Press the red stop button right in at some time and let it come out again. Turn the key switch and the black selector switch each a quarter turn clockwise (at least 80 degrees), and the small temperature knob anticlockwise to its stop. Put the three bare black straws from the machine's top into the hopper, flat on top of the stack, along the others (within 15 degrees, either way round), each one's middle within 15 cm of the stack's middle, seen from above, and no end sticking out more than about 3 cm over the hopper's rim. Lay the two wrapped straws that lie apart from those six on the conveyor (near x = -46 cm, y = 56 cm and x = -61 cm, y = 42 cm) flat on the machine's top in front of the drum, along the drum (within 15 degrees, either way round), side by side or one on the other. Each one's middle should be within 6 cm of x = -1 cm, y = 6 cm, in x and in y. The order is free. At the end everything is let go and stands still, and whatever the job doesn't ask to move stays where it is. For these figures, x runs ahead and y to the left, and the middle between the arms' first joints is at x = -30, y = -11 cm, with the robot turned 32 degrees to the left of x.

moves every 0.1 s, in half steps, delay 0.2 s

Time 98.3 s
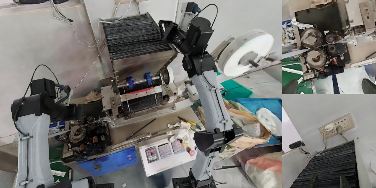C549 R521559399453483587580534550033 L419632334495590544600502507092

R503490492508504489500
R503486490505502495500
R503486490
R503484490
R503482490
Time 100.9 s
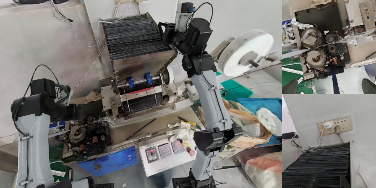C549 R521560399453484587584523549033 L419632334495590544600502507092

R535420372503508521500
R528440405501506518500
R522470416489506523500
R519498422476506527500
R516500432478506527500
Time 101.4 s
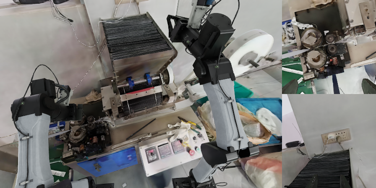C549 R527548381459479589584528545033 L419632334495590544600502507092

R525486415479508531500
R530488401477512533500
R526484417484510530500
R526488419484512530466
R526508421475514531466
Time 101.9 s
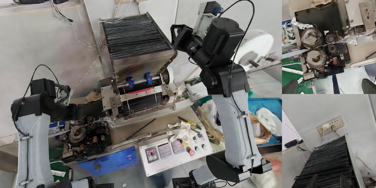C549 R530552370466493594581548533033 L419632334495590544600502507092

R519532428469518532489
R518536432471522534500
R522520449482518526500
R519536468481518521500
R509558481475518517500
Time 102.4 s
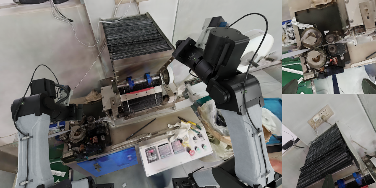C549 R531561359475510596576564514000 L419632334495590544600502507092

R500572484471516516500
R500572486473516516500
R503570482473518516500
R505564479475516517500
R505564480475518517500
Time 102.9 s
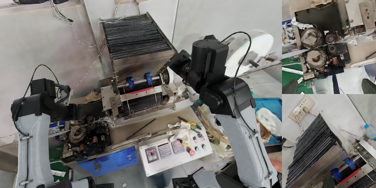C549 R529577359483528594573568493000 L419632334495590544600502507092

R503568480475518517500
R501564480475518517500
R501566482475518517500
R498568484475518517500
R496572487473516516500
